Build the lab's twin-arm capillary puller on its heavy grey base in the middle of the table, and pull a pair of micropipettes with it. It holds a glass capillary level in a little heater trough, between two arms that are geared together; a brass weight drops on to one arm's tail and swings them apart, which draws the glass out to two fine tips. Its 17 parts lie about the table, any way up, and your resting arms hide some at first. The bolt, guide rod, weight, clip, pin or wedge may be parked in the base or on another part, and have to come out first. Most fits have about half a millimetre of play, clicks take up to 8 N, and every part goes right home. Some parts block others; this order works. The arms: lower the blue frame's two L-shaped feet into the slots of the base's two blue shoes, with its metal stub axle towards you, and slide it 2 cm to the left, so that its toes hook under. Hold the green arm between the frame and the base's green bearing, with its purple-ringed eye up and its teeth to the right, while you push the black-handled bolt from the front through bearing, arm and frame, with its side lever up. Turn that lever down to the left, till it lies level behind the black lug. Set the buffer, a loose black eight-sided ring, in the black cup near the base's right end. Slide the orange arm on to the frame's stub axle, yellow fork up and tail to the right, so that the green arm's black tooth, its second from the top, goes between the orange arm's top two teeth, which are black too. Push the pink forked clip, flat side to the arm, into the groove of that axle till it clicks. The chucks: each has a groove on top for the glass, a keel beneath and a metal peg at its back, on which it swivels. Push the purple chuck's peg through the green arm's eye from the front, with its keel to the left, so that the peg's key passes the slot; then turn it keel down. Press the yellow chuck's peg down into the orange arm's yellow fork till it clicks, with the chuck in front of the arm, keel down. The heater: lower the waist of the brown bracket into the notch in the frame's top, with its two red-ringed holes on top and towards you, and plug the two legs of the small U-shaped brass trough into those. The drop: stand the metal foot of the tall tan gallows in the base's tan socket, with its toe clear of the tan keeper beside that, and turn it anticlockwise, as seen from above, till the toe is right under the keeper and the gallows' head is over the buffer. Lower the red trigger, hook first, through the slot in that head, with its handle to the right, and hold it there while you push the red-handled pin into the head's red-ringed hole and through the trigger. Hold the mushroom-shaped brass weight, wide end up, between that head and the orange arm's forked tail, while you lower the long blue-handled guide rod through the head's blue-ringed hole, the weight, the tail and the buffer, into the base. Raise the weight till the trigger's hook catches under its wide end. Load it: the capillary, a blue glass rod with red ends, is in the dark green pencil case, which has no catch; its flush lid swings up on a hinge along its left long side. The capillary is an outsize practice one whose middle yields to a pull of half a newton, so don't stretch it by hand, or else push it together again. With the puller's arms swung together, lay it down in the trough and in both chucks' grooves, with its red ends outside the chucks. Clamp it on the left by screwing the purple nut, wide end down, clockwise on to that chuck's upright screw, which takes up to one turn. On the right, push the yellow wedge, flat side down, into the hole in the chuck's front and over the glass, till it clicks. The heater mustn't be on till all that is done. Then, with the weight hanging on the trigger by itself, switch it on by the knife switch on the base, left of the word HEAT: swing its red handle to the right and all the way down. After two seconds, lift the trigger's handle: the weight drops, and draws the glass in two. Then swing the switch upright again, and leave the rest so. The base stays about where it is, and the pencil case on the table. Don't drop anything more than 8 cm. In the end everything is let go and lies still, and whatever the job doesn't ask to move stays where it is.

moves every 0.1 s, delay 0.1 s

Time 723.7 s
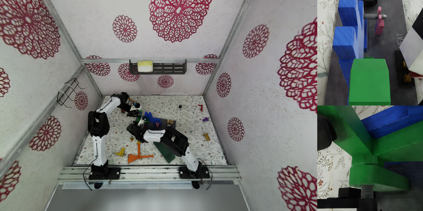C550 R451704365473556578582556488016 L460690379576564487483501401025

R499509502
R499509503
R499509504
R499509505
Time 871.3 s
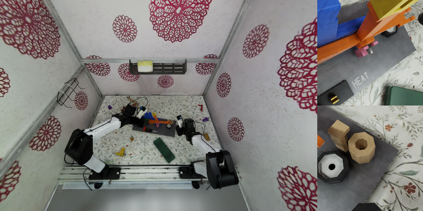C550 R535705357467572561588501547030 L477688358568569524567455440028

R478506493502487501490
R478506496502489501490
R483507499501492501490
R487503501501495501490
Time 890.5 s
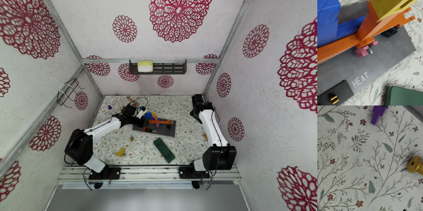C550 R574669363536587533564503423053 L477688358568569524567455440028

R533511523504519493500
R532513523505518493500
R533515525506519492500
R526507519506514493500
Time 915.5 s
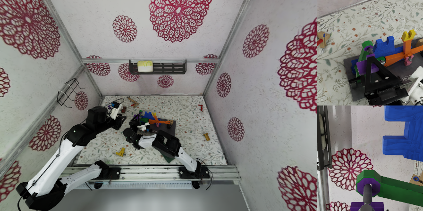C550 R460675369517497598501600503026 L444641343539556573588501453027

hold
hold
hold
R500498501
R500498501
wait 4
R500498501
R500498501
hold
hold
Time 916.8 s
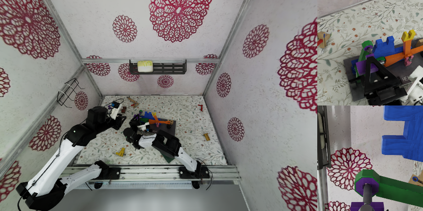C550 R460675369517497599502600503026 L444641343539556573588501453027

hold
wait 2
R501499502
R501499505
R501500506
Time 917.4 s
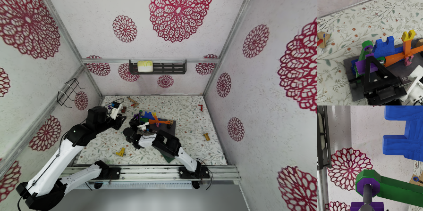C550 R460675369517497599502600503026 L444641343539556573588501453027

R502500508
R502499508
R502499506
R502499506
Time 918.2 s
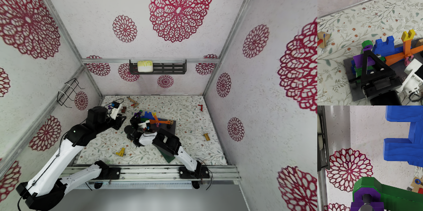C550 R460675373516497599501600503026 L444641343539556573588501453027

R502500502
R502500502
R502500502
R502500502
R502500502
R502500502
R502500502
R502500502
R502500502
R502500502
R502500501
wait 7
R502500502
R503500503
R504500504
R505500505
R505500505
R505500505
R505500505
R505500505
R502500502
R500500500
R499500499500499500490
hold
hold
hold
hold
R500500501
R501500503499500501490
R502500505498500501490
R503500506497501500490
R504501507496501499490
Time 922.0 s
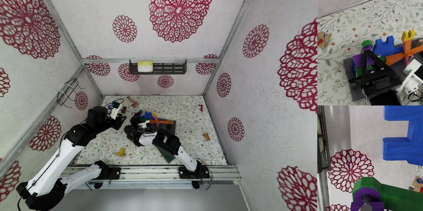C550 R460675374517498599498600503026 L444641343539556573588501453027

R504501508496500497490
R504502508496500497490
R504501506497500496490
R502501502497500496490
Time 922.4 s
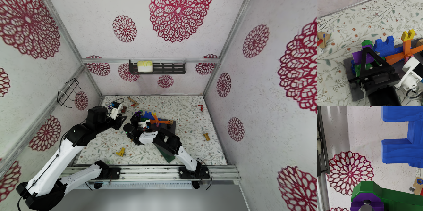C550 R460675375517499598496600501026 L444641343539556573588501453027

R503501502497500496490
R503501502497500496490
R503501501498500496490
R503502501498500495490
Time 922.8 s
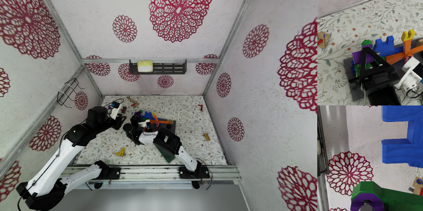C550 R460675375518500598496600501026 L444641343539556573588501453027

R503501501498500495490
R503500502498500496490
R504498504498500496490
R504496505499501497490
R505494505
R505493506499501498490
R506491507
R506491507500502498490
R507492507
R506493507
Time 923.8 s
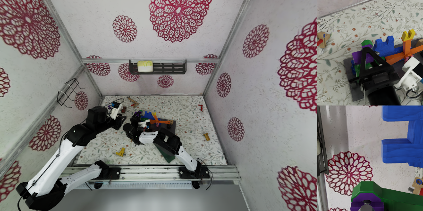C550 R460675375518500598497600501026 L444641343539556573588501453027

R506494507
R505494506499502499490
R504494506
R503492506498501500490
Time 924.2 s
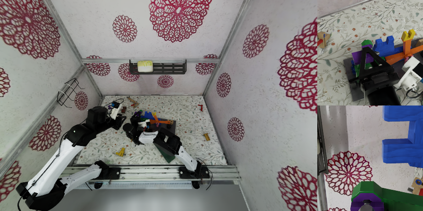C550 R460675375518500598497600500026 L444641343539556573588501453027

R503491506
R504490506499499501490
R506489506
R507489505501498500490
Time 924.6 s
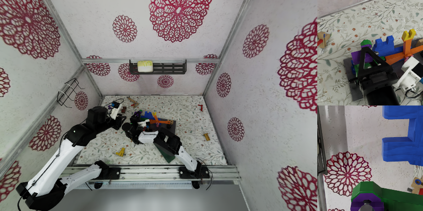C550 R460675376518501598497600499026 L444641343539556573588501453027

R508489505502499500490
R510490505
R511492506503501499490
R510493506502503499490
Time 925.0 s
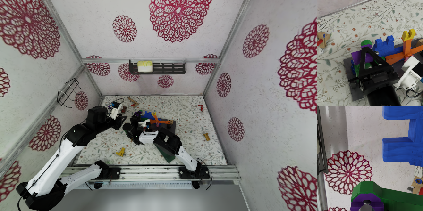C550 R460675376517500599497600500026 L444641343539556573588501453027

R509494506502504499490
R507495506501504500490
R505496505500504500490
R503495505499504501490
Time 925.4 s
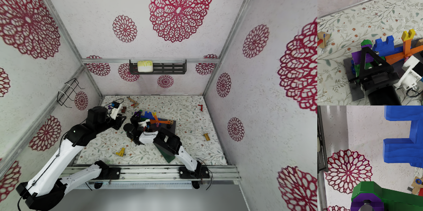C550 R460675376516500599499600501026 L444641343539556573588501453027

R502494505498503501490
R502493505498501502490
R502492504
R504491504500499502490
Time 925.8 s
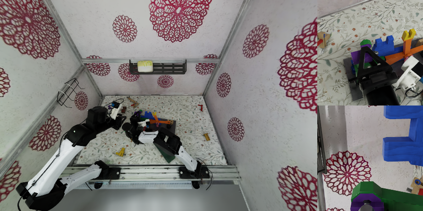C550 R460675376518501598498600499026 L444641343539556573588501453027

R506490504
R507491504501499500490
R508492504501500500490
R507492504
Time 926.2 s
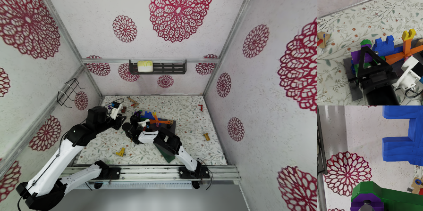C550 R460675376518501598497600500026 L444641343539556573588501453027

R506493504
R506493505
R507493505
R506493504
R506493504
R505493503
R502493501
R501493499501500499490
R500493498
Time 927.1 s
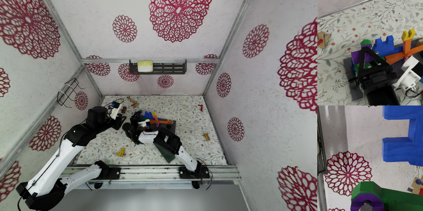C550 R460675376518501598497600500026 L444641343539556573588501453027

R500493498
R500493499
R500493499
R500493499
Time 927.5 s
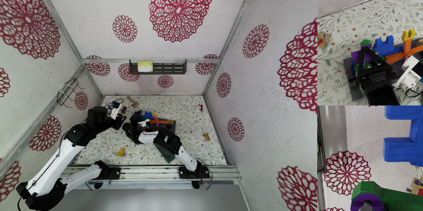C550 R460675376518501598499600499026 L444641343539556573588501453027

R500493499
R500493499
R500493499
R500493499
R502498501499500496490
R503502503498500491490
R503504503498501490490
R504504503497501486490
R504504503497500484490
R503504503496500481490
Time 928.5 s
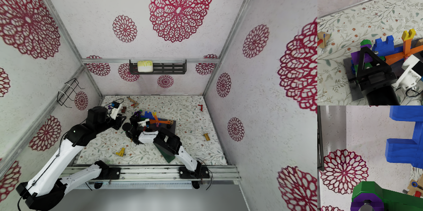C550 R460675376518501598506600498026 L444641343539556573588501453027

R504504503496500480490
R504504503496500479490
R505504503496500478490
R505503502496500476490
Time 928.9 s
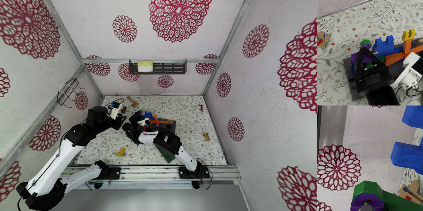C550 R459675376517501598522597495026 L444641343539556573588501453027

R505503503496500476490
R505503503495500475490
R505503503495500475490
R505503503495500474490
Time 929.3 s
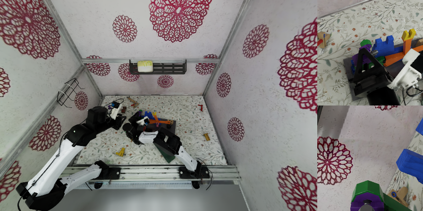C550 R459675376517501599541591492026 L444641343539556573588501453027

R505503503495500473490
R505503503495499473490
R506503503495499473490
R506502503495499473490
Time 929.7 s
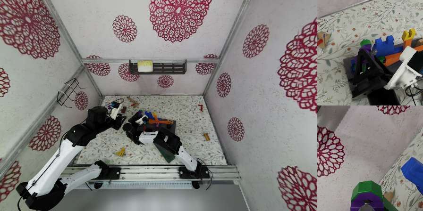C550 R459676376517501599561579489026 L444641343539556573588501453027

R505502503494499472490
R505502503494499472490
R506502503494499472490
R506502503494499472490
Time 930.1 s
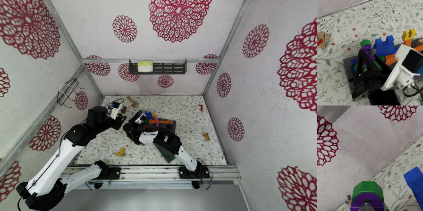C550 R459676376516501599576563487026 L444641343539556573588501453027

R506502503494499472490
R506502503493498472490
R506502503493498472490
R506502503493498473490
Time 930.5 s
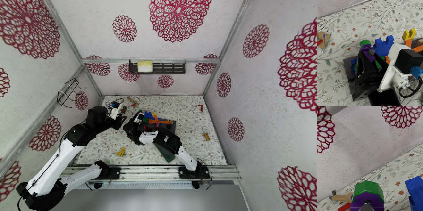C550 R459677376516501599589542485026 L444641343539556573588501453027

R506502503493498473490
R506502503494498474490
R506501503494498475490
R506501503494498476490
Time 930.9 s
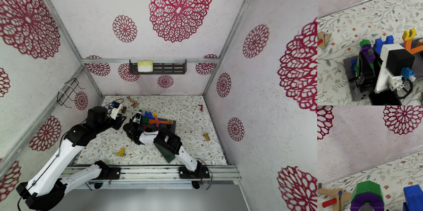C550 R459677376516501599596525484026 L444641343539556573588501453027

R506501503494498477490
R506501503494498478490
R506501503494498479490
R504500501496498486490
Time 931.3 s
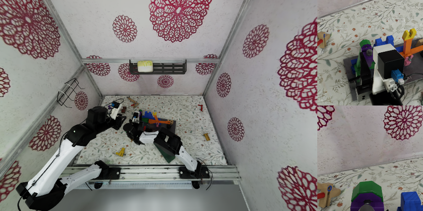C550 R459677376516502599598508484026 L444641343539556573588501453027

R502498500498497492490
R502498500498497495490
R502498500498497496490
R502498500498498497490
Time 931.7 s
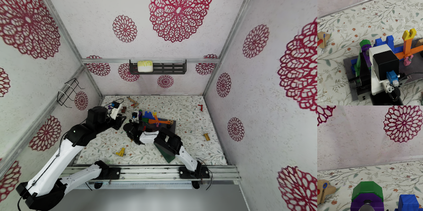C550 R460678376516502599599501484026 L444641343539556573588501453027

R501498500498498497490
R501498500499498497490
R501498500499498497490
R501498500499498497490
R502498500499498498490
R501498501
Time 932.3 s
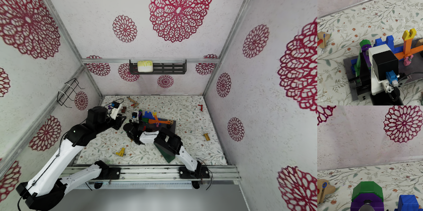C550 R460678376516502599599500484026 L444641343539556573588501453027

R501499501500499499490
R501500500
R500500500500500500490
hold
hold
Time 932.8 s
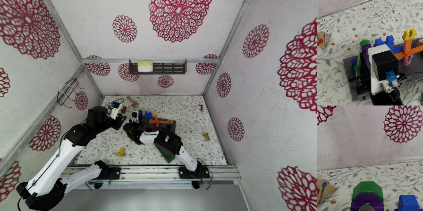C550 R460678376516502599599500484026 L444641343539556573588501453027

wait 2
R500500500500500500514
R500500500500500500511
R500500500500500500510
R496500497
R491500492
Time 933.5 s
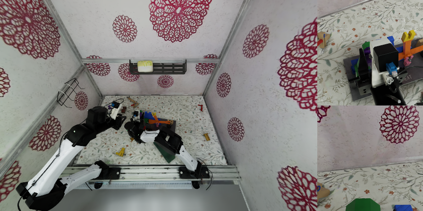C550 R462678379518502598598500482037 L444641343539556573588501453027

R492500492
R492500492
R492500492
R492500492
R492500492
R492500493
R493500494
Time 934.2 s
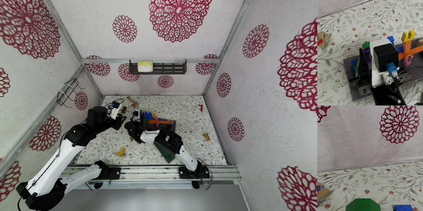C550 R462678378518502598598500482037 L444641343539556573588501453027

R496500497
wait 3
R498500491
R496499483 L501500500499501500500
R495499476
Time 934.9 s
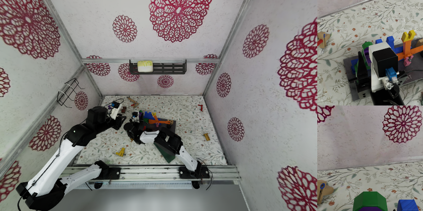C550 R460678376516502599599500484037 L444641343539556573588501453027

R497499472
R500499473
R502497475
R504493482 L496501496496498499500
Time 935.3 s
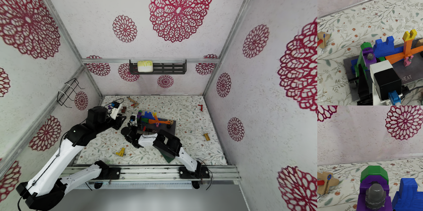C550 R457680369515502599599499485037 L445641343539556573588501453027

R506490489 L491502493492496498500
R508488494 L483505489486492497500
R510487497501503502500 L477508486481488496500
R510487497501503502500 L474514482478486495505
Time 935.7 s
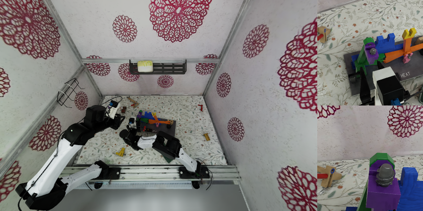C550 R456681366514503599599498486037 L442640342537560571590497456027

R510487497501503502500 L474519479475485494505
R510486497501503501500 L474523477474484493509
R510486497501503501500 L476524477474484493507
R510486497501503501500 L477525476475484493519
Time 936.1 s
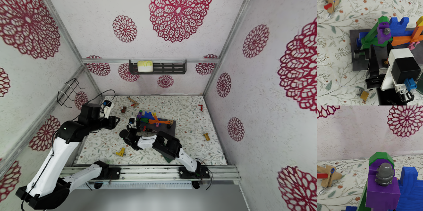C550 R456681366514503599599499486037 L434642338530571563595484472036

R510486497501503501500 L479524475475483492516
R510487497501503501500 L480524476476483492517
R510487498501503501500 L482525476476483492509
R510487498501503502500 L483526476477483492520
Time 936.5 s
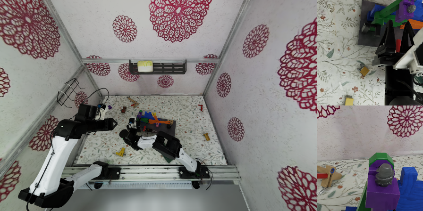C550 R456681366514503599599498486037 L427648333526582552596474493060

R510487497501503502500 L484527476477482491516
R510486497501503501500 L485530477476482491514
R510486498501503501500 L487534476475482491506
R510486498501503501500 L489535477475482491507
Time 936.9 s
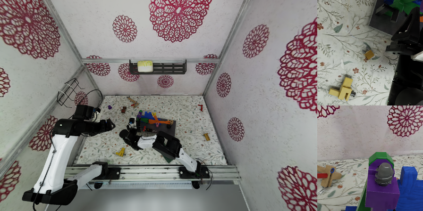C550 R456681366514503599599499486037 L420655328524589539592467519083

R509486497501503501500 L491535477476482491500
R509486498501503501500 L492534477476481491500
R509486498501503502500 L493534477476480491500
R509486498502503502500 L495535479476480491500
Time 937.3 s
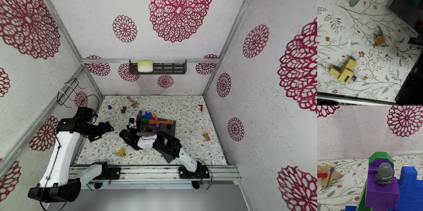C550 R456681366514503599599498486037 L417663324525593527586466539086

R509485498502503502500 L496535479477480491500
R509485498502503502500 L498535480477480491500
R509486498501503502500 L499535481477479491500
R509486497501503502500 L501535483478479491500
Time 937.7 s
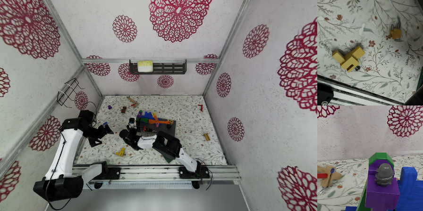C550 R456681366514503599599498486037 L415673320528595514574469560086

R509487497501503502500 L502536484478478491500
R509486498502502502500 L503536486478478492500
R509485498502503502500 L504536488478478492500
R509485498502503502500 L506536490479478492500
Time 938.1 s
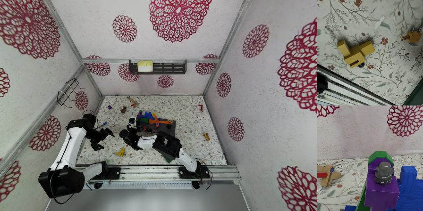C550 R456681366514503599599498486037 L415685317534594501557479580086

R509485498502503502500 L506533490481479492500
R509485498502503502500 L506526491484483494500
R509485498501503502500 L506521492486485495500
R509486498501503502500 L506518492487487495500
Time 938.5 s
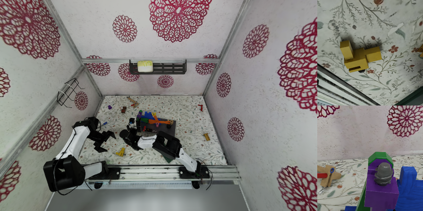C550 R456681366514503599599498486037 L416693317540592495542487590086

R509486498501503502500 L507517490487489495500
R509485498502503502500 L506515489488490495500
R509485498502503502500 L506512488489491496500
R509485498502503502500 L505511488489492496500
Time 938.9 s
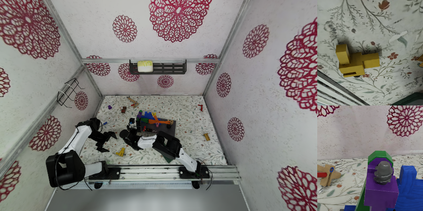C550 R456681366514503599599498486037 L417697318542590493536490593086

R509485498501503502500 L505512487488492496500
R509486498501503502500 L506512487488492496500
R509486498501503502500 L505510486489493497500
R509485498502503502500 L505506486491495497500
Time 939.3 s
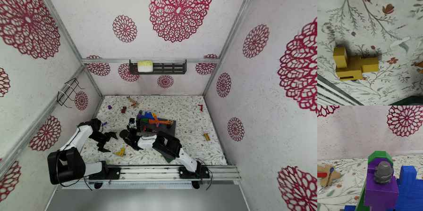C550 R456681366514503599599498486037 L417699318544589492531493595086

R508485498502503502500 L504504486491496497500
R508484498502503502500 L504504485491497497500
R509485498502503502500 L504503484491497498500
R509485498501503502500 L504503484491497498500
